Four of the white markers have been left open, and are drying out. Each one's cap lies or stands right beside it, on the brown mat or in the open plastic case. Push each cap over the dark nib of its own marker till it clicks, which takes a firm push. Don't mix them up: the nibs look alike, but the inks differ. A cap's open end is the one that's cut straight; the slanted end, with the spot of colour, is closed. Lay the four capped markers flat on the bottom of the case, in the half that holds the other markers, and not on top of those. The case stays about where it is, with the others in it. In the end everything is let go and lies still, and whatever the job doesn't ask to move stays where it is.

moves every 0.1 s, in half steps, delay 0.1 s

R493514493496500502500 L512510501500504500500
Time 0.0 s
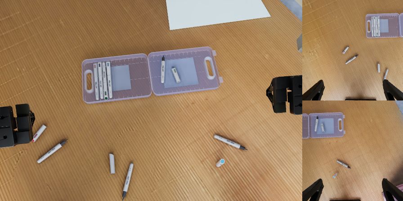C567 R570627307498588548600498509093 L432625293493587548599501511093

R487528487492500503500 L526520500498508500500
R476546476486500505460 L542532501498514500460
R468550467485502507460 L554532502502516500460
R465548463488502505468 L556532502506516502468
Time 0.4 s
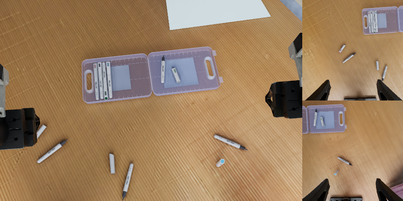C567 R568633305496591541600501509064 L436631293497589545600500505064

R467548463488504505488 L556532504508514503487
R467548465488504503494 L556532508508514503493
R467550465488506503500 L553532510508514503500
R467552465488506501500 L553532512508514501500
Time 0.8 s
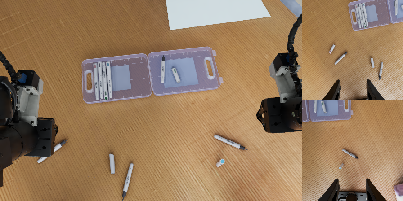C567 R562643298493595531599504510043 L447638292503590543600500494042

R469550463488508501500 L551532512506514500500
R469550465486508501500 L553530512508514501500
R471552466486508499500 L555530512508514501500
R470554468486508499500 L555532510508514501500
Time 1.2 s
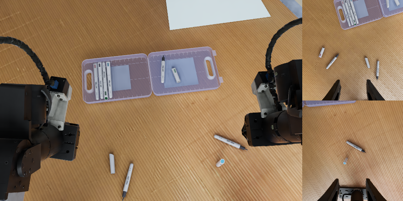C567 R557651293492597523599506509043 L455645293506591542599500484042

R473556466486508497500 L555532510508512501500
R476556470484508495500 L555532510508512501500
R476558470484508495500 L555532512508512501500
R482560476485508493500 L553530512508512499500
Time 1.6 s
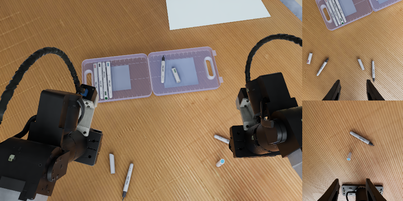C567 R551661287494599513600505508043 L465653292510591540596501474042

R485560481483508493500 L547530514506512498500
R491548487487508493500 L537524515506508500500
R495540492489506493500 L533520515506506500500
R498534494491504493500 L529518512506506500500
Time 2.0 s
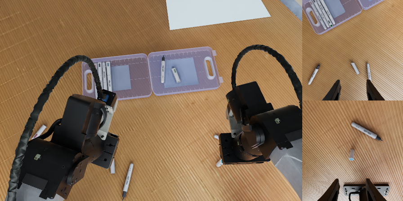C567 R548671284497600504600503505043 L474658293514591540594501465042

R500532494491504491500 L523516510504504500500
R502524494493502493500 L515512509
R502520494496502494500 L513510509502502500500
R504518494 L513510507
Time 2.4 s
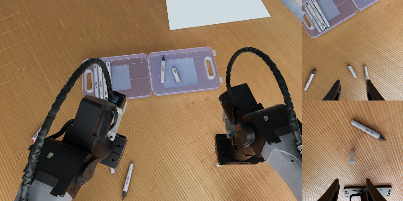C567 R547675284498600500600502504043 L477661293515590540592502462042

R505518492 L512510505
R505518492 L512512503502502500500
R505518492 L512510503
R505516492 L512510503502502500500
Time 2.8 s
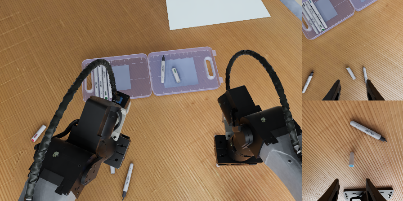C567 R548677284499600501600501503043 L479662294516590540592502460042

R503514492 L510508505
R503510492 L506506504
R503508492 L504504504
R505506490494500496500 L502504504
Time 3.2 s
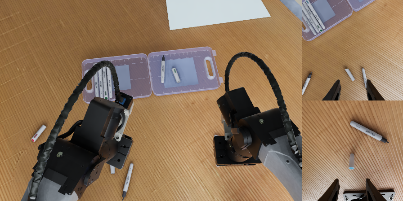C567 R547679284499600501600501503043 L481663294517590540591502459042

R505504490494500496500 L502504502
R505504490494500496500 L502504502
R505502490 L502504502
R505502490 L500504502
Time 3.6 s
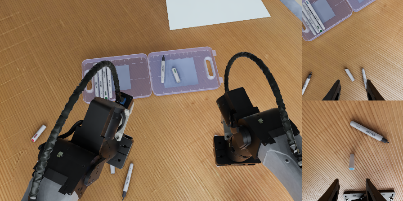C567 R547679284499600501600501503043 L481663294517590541591502459042

R505502490 L500504502
R505502492
R505502492
R505502492
R505502490
R505502490
R505502492
R503502492
R503502492
R503502492
R503502492
R500516494
R498530494
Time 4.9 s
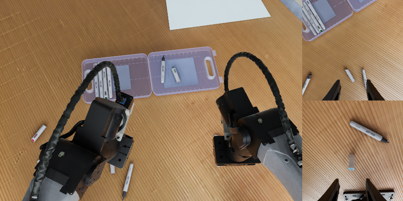C567 R547680284499600501600501503043 L481663294516590541591502460042

R498544496
R496546500
R496536506
R495530510
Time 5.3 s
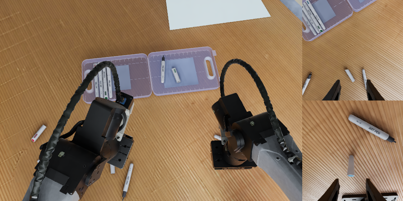C567 R548685282501600497600499503043 L481663294516590541591502460042

R497524510
R498524506
R498518504
R500516504
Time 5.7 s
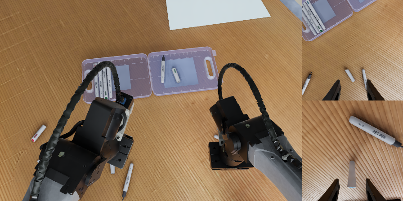C567 R547690283501600498600499503043 L481663294516590541591502460042

R500516504
R500518502
R500516500
R500510500
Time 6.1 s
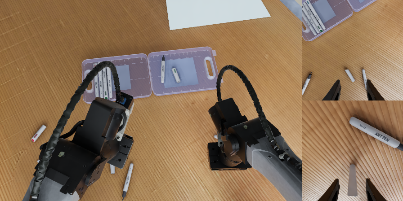C567 R547692283500600499600500503043 L481663294516590541591502460042

R500506500
hold
hold
R502504498
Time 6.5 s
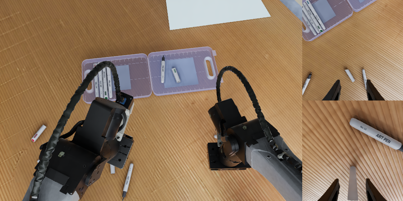C567 R547693283500600499600500503043 L481663294516590541591502460042

R502502498
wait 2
R502502498500500500460
R502502498500500500460
R502502498500500500480
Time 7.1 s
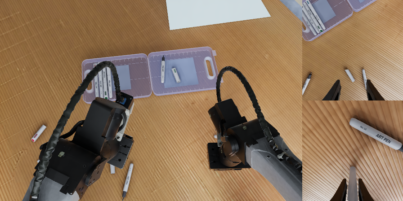C567 R547693283500600500600500503016 L481663294516590541591502460042

R502502498500500500488
R500502498500500500488
R500502498500500500488
L516504501498510502500
R502502496 L532508503498520504500
R502482496 L554512506496532504500
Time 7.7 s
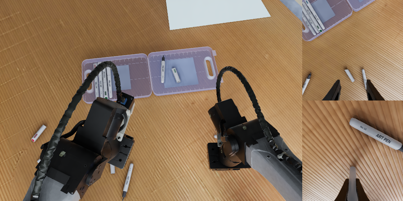C567 R547693283500600500600500503012 L482664294516590540591502458042

R502460496 L567506511498540504500
R508432503506502502490 L579496518500544500500
R513406513516504503490 L583490519502546498500
R511422513514504503490 L561486515504534496500
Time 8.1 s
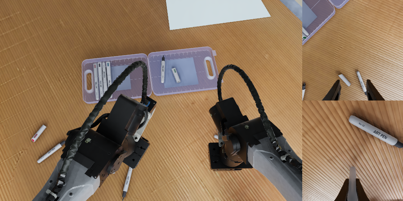C567 R547689283500600500600500502012 L491669294518593532582504443042

R527428512514504501490 L561488513502534494500
R541432515512506501490 L567490513502536496500
R535442515510504501490 L557490513502530494500
R536438523514500499490 L563492511500534494500
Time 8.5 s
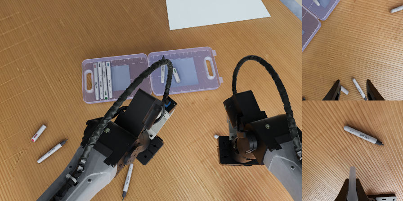C567 R550681285499600506600501498012 L498670295522593529573504432042

R540440523514498499490 L567492509500536494500
R552434528516500499490 L581492513500542496500
R556430533518500497490 L588496509498546496500
R554432532518498497490 L584498507498546496500
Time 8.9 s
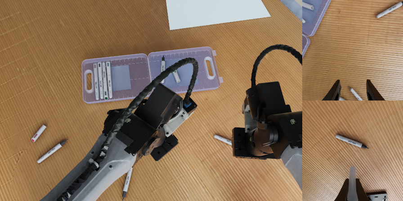C567 R558672289499599513600501494012 L509671297527594523559503420042

R554436532516498497490 L582498507496546494500
R554436532516498495490 L580500502496546496500
R553438534514498495490 L580500500496548496500
R551442534512496495490 L580502498494548494500
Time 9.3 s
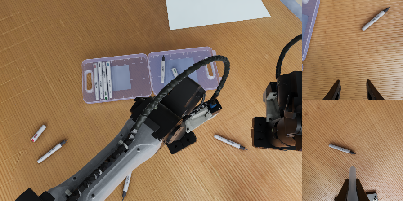C567 R567664294502598521600500491012 L522673300531594517542502409042

R553444534512498495490 L579504496494550494500
R552444532512498495490 L579508496494552494500
R551440534515498493490 L577510494494554494500
R546444532515498493490 L575512490493556491500
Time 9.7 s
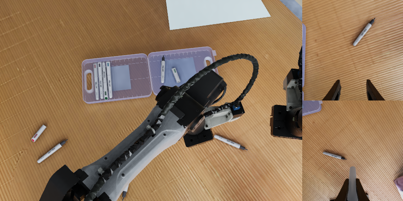C567 R575658298505597525599498489012 L533675302535593510524501403042

R542448527513498493490 L573514490493556491500
R532458521510498495490 L567518485493558489500
R525464518508498497490 L562520483493560489500
R517470515506498496490 L550524478491560489500
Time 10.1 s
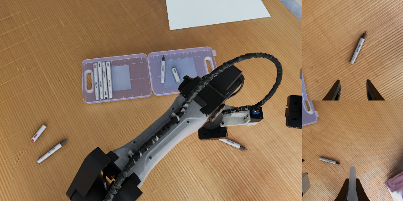C567 R582652302509595530599495487012 L545678303539592500499501400042

R515472513506498496490 L542524479491558487500
R511474511506498498490 L526516476491546489500
R511476509506500498490 L516516475491540491500
R511476511506500498490 L512512477493534491500
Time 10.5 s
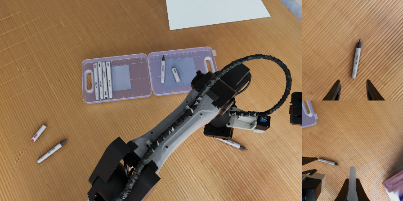C567 R584650304510595531599494487012 L552684303540591488473500404042

R509478511506498498490 L512508481493526491500
R507480509506498498490 L510510481493518491500
R505480508506498498490 L509510483493512493500
R505482508506500498490 L509510483493510493500
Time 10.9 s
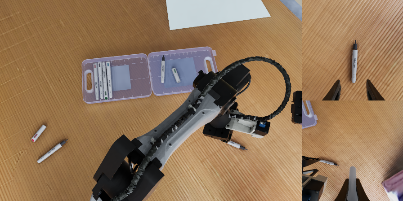C567 R584649304510595531599494488012 L553686302541590484463500407042

R505480508506500498490 L509516483492508495500
R505482508506500498490 L510520481490506495500
R505482508506500498490 L509518483490506495500
R505482508506500498490 L507518485490506497500
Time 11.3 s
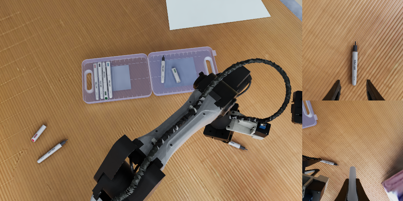C567 R584649304510595531599494488012 L553687302541590484462501408042

R505482508506500498490 L507514487490504497500
R505482508506500498490 L505510484490504497500
R506484506506500498490 L505506486492504495500
R504490504 L505504486492504495500
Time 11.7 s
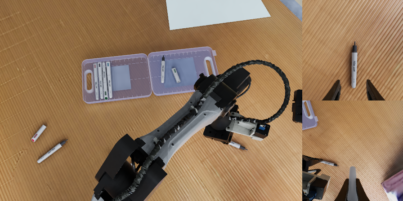C567 R585648305510594532599493487012 L554689301541590483462500408042

R502494502 L505502486492504495500
R500496502 L505500486492504495500
R500496502 L505498486492504495500
R500496502 L503500484492504495500
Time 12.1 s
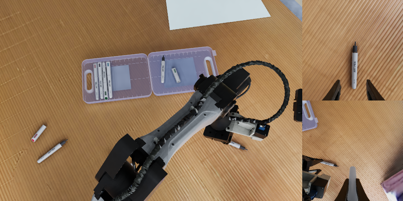C567 R585647305511594533599493487012 L554689302541590484462501408042

R500496502 L503500484492504497500
R500496502 L503498484492504497500
R500496502 L505494486492504495500
R500496502 L503494486492504495500
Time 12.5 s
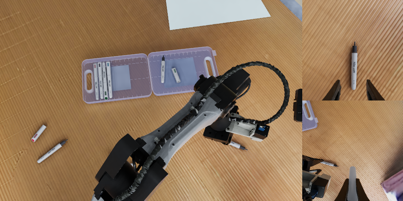C567 R585647305511594533599493487012 L554690301541590483461501408042

R502496502 L503494488492504495500
L503496488492504495500
L503496488492504495500
L503494488492504495500
L503494488492504495500
L509504487492504495500
L515514485492506495500
L521526486492506495500
L523534484490506497500
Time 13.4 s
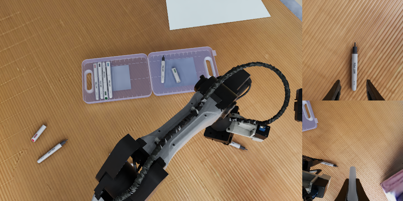C567 R585647305511594533599493487012 L554690301541590484461501408042

L521532486490506497500
L519522487492504495500
L517510491494502494500
L517506491495502492500
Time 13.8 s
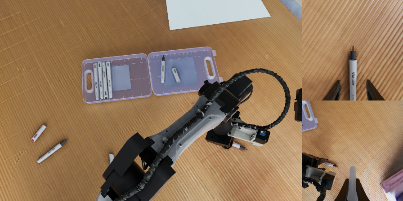C567 R585647305511594533599493487012 L556696300539590482459499409042

L513512489494502494500
L509516487492502495500
L507516485490502497500
L507514487490502497500
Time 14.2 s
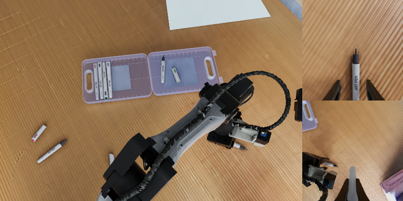C567 R585647305511594533599493487012 L558697300541590483459501409042

L505512486490502497500
L505512486490502497500
L505508486490502497500
L503508484490502497500
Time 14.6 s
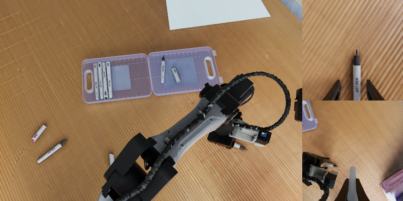C567 R585647305511594533599493487012 L558698300541589483459502409042

L503508484490502499500
L503508484490502499500
L501508484490500499500
L501508486490500499500
L501506486490500499500
L501506486490502499500
L501506486490502499500
L501506486490502499500
L501506486490502499500
L501506486490502499500
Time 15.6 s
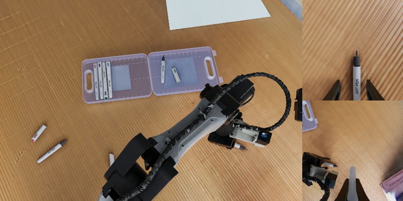C567 R585647305511594533599493487012 L558698300541589483459502409042

L501504488490500497500
L503498492494500498500
L500498494
L500500496
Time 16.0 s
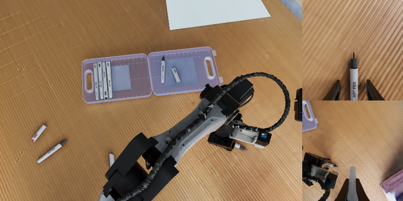C567 R585647305511594533599493487012 L558699299542589480458499409042

hold
L500500498498500500460
L500500498498500500460
L500500498498500500481
